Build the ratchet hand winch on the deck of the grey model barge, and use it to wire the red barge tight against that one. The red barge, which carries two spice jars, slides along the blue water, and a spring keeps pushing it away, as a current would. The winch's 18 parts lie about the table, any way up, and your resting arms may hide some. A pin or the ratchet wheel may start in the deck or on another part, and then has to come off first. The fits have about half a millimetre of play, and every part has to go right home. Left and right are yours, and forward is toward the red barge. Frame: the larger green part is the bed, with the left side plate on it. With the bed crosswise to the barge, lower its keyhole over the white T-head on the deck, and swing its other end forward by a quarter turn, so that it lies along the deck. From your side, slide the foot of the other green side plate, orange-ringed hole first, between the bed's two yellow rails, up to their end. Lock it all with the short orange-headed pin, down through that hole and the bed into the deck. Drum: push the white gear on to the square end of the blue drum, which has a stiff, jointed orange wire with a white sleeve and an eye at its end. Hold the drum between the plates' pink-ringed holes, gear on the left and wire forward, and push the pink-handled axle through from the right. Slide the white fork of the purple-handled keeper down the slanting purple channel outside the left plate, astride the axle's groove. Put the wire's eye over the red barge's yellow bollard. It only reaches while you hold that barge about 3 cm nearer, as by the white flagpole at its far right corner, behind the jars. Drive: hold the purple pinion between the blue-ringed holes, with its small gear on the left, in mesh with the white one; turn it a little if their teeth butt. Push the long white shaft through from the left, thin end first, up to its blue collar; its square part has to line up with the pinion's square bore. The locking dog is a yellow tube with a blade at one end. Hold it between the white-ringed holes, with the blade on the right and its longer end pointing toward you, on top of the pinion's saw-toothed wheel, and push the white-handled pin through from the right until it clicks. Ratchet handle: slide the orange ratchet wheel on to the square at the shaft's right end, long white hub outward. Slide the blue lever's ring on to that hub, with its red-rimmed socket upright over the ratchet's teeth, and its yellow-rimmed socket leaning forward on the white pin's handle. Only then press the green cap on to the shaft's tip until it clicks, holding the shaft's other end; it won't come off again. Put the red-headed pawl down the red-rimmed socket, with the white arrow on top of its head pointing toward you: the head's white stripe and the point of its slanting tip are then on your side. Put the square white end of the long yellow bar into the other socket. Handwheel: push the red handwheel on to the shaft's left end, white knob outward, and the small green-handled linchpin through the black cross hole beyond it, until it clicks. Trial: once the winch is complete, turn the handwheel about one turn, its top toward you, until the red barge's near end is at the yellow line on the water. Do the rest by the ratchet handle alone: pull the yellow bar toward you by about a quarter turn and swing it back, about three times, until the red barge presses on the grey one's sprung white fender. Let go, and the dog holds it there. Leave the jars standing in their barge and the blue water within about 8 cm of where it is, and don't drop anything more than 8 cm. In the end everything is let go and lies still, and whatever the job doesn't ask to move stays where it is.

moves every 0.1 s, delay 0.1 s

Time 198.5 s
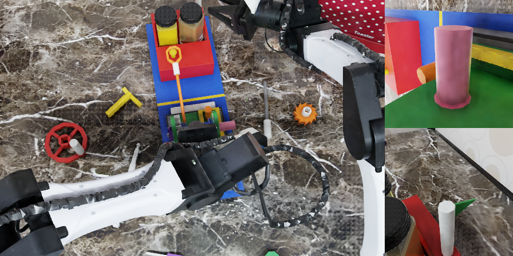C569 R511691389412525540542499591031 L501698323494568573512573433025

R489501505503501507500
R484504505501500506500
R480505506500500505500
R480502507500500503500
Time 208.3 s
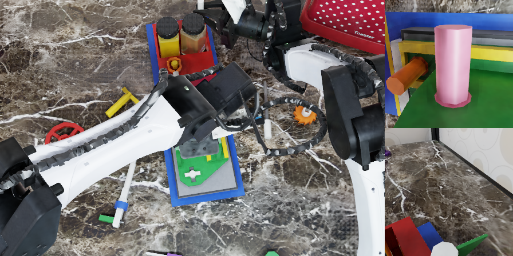C569 R503694387411518541542500591013 L501698322502596527517526405025

hold
hold
R501500502
R501499502500500500514
R500499502500500500514
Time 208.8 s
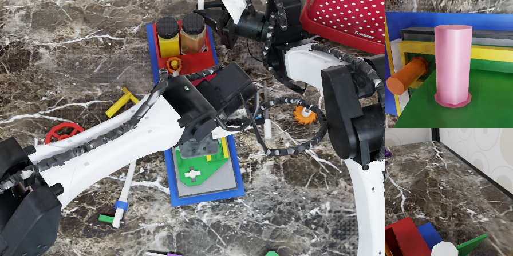C569 R503694387410517541541500591013 L501698322502596527517526405025

R505498501501500500512
R512494504502503499500
R520490500503504499500
R528489496503504499500
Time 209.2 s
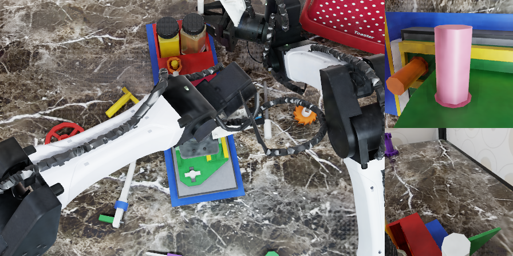C569 R503696385409517537538502593025 L501698322502596527517526405025

R530485495503505499500
R527473497506504499500
R517468500508504499500
R509468502509503499500
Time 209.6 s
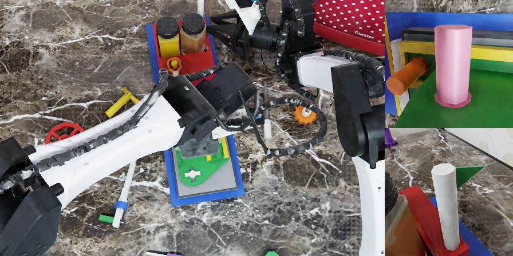C569 R510700383410520538540507592025 L501698322502596527517526405025

R505473503508503499500
R505476504508503499500
R505476504507503499500
R505476504507504499500
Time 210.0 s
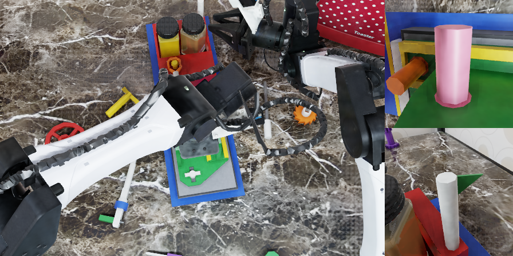C569 R511698382409519537539506592025 L501698322502596527517526405025

R505478505507504499500
R504483505505504500500
R503493505503503500500
R503502503
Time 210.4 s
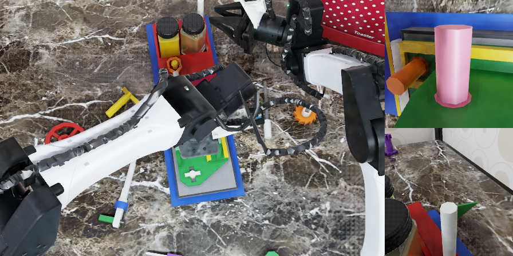C569 R511691383410517540541500591025 L501698322502596527517526405025

R502505502
R501504501
R500504500
R499503500
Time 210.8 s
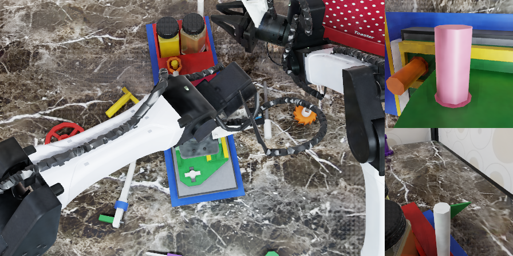C569 R512691383411517542542499591025 L501698322502596527517526405025

R499504499
R499504500
R499504500
R499504499
R499504499
R499504499499500500494 L500500500500500500514
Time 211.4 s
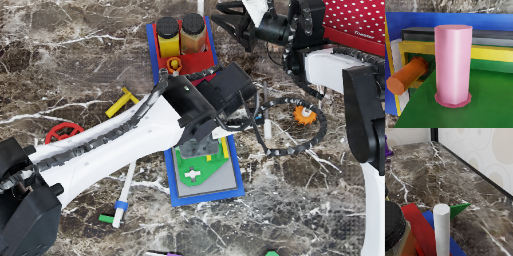C569 R512691383411517542542499591025 L501698322502596527517526405025

R499504500499500500494 L500500500500500500512
R499504500 L499497498500500500507
R499504500 L499489499
R500504500 L498484496500500499500
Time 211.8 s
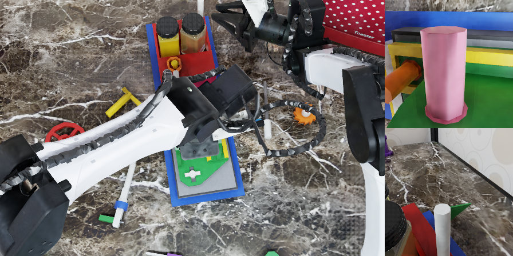C569 R512691383411517542542499591020 L501701322500597526516525405037

R499504500 L497479493
R499504499 L496470489500500500500
R500503499498500499500 L495460486500499501500
R501497496497500499500 L487446485500497501500
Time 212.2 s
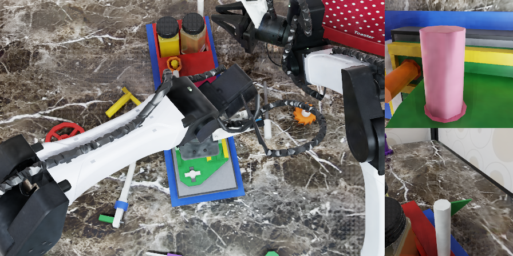C569 R512692383411517542542499591020 L501700322500597525516525404037

R502491493495499498500 L482435484500496501500
R503478485493499497500 L472422487501493499500
R504461479492499497500 L467412491503492497500
R504437467493498496500 L458420508504489496500
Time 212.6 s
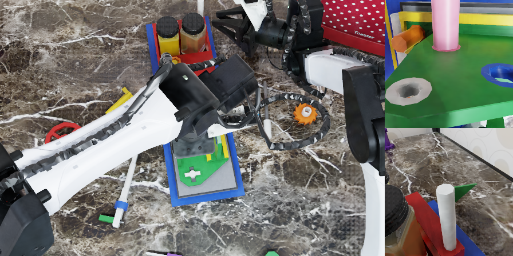C569 R513694381411522540542506590020 L497687318495597522518522404037

R505423459494498496500 L450432524505486495500
R500428445491497494500 L441457540504483496500
R494441435487497492500 L440474547503484497500
R476473430482497486500 L437479543503483498500
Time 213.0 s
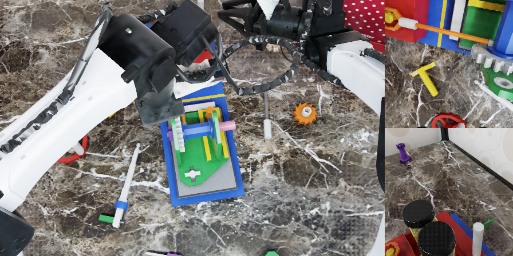C569 R514671370411527538542510590020 L481673329494597524535524409037

R464498429478497482500 L437480540503482498500
R456515438479497474500 L435479529502480498500
R456518448482498468500 L434477522502478499500
R465501460490497464500 L440477510504480498500
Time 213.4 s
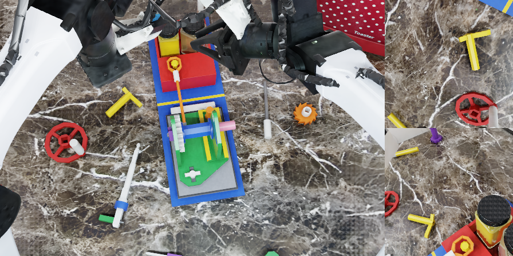C569 R500668350416547526539519590020 L458670343488597522555525420037

R475495466495496462500 L446478503505482498500
R491496463498495460500 L457484493505486499500
R503499457498494458500 L465484487506488499500
R509501444499491457500 L476481486507492498500
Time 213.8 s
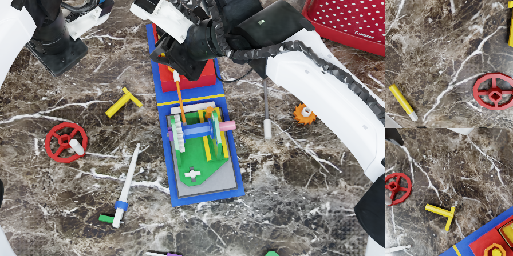C569 R485661341433571522538508592020 L440671344484597516569523432037

R510500435500489458500 L484480489508494498500
R507509424499488462500 L491480495508496498500
R503516421498489466500 L496481497508497498500
R501529422496492472500 L499480499508498498500
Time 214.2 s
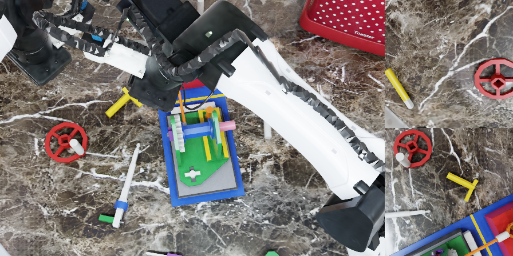C569 R479659323457589517526494596020 L435671341483597515573523435037

R497535427495495478500 L499480499508498498500
R499542431493498483500 L499479499508498498500
R501544433493501487500 L499479499508498498500
R507541436494502490500 L499481499507499499500
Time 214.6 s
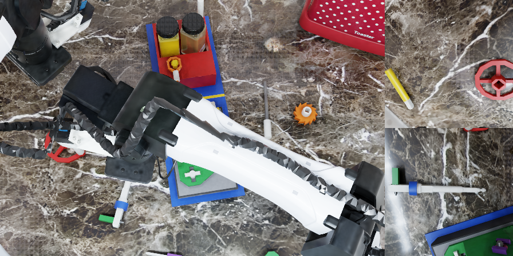C569 R475673297478597507514496599020 L435670341483597517573524436037

R509533439496503493500 L499488499504499499500
R512521446498502497500 L500496501
R513514453499502499500 L500500502
R515509463500502499500 L501501502
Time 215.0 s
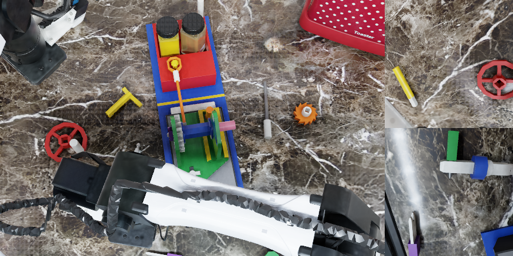C569 R478692277493600500513501599020 L434666340484596522574526438037

R515506470500502499500 L501501502
R514501479501501499500 L501501502
R514497484501500499500 L501501502
R510491491 L501502501
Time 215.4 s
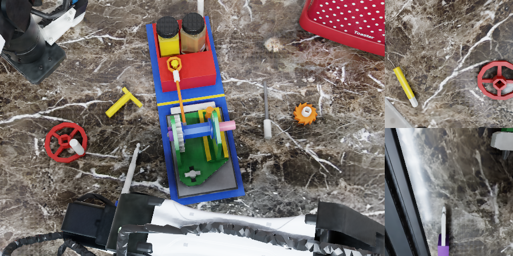C569 R482699267497600499514501599020 L434666340484596522574526438037

R507487495 L500503500
R506485498 L500504500
R506484498 L500503500
R507484498
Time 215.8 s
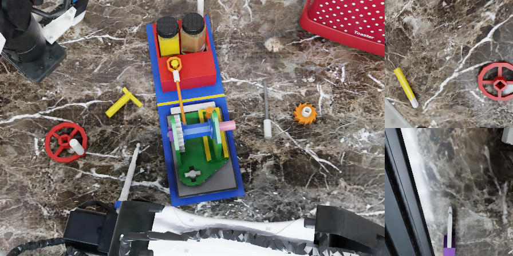C569 R483700266497600499514501599020 L435666341484596522574526438037

R507485498
R506487498
R506493498
R506499498
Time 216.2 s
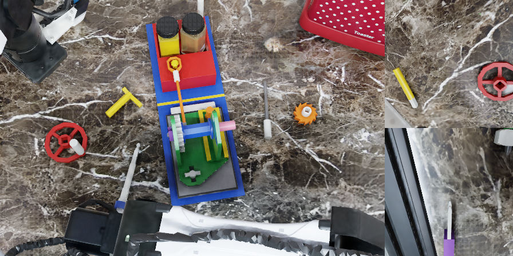C569 R483696265494600500514500599020 L435667341484596521574526438037

R504502499
R502502500
hold
hold
